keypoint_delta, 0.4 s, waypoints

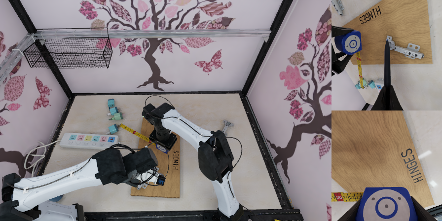R -17 770 418, 1 100 0, 85 -1 -52, 64. L -105 692 280, 12 89 44, -33 45 -83, 8. Camera 883, -1 77 63, 100 1 0

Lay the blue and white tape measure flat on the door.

R507494519528500452471501548 L491499520531507452503525444
